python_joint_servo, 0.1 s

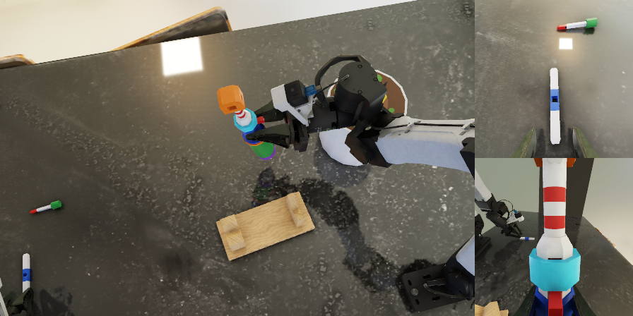R joints 25 101 46 54 -59 -6, 320 -39 220, 10 100 -1, 99 -10 9, 30. L joints 71 76 15 -9 49 66, 180 485 28, 79 -3 -62, -5 -100 -1, 36. Camera 5 8 844, 39 -2 -92, -24 -97 -8
right.servo_j([0.432, 1.766, 0.806, 0.940, -1.038, -0.101])
right.gripper.move(0.030)
left.servo_j([1.245, 1.327, 0.254, -0.156, 0.858, 1.151])
left.gripper.move(0.036)

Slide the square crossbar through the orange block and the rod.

right.gripper.move(0.000)
left.servo_j([1.213, 1.360, 0.241, -0.098, 0.816, 1.095])
